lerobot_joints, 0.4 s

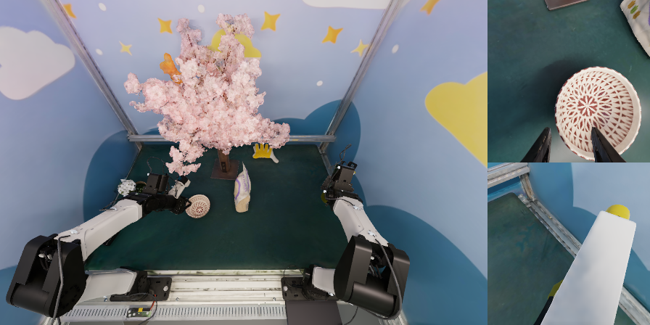R joints -18 79 49 -12 18 14, 353 -472 157, 57 -51 -64, -65 -76 2, 30. L joints -12 80 44 -25 17 10, 306 194 90, 40 -38 -83, -48 -86 16, 41. Camera -45 -55 805, 63 -1 -78, 0 -100 1
{"right_j1.pos": -17.9, "right_j2.pos": 79.3, "right_j3.pos": 49.1, "right_j4.pos": -12.1, "right_j5.pos": 17.8, "right_j6.pos": 14.1, "right_grip.pos": 32, "left_j1.pos": -11.9, "left_j2.pos": 80.3, "left_j3.pos": 44.2, "left_j4.pos": -24.5, "left_j5.pos": 16.5, "left_j6.pos": 10.4, "left_grip.pos": 44}

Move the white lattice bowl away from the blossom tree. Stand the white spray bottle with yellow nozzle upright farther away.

{"right_j1.pos": -15.0, "right_j2.pos": 90.8, "right_j3.pos": 60.2, "right_j4.pos": -9.1, "right_j5.pos": 18.2, "right_j6.pos": 13.9, "right_grip.pos": 21, "left_j1.pos": -8.5, "left_j2.pos": 80.6, "left_j3.pos": 39.6, "left_j4.pos": -16.2, "left_j5.pos": 20.2, "left_j6.pos": 12.3, "left_grip.pos": 48}
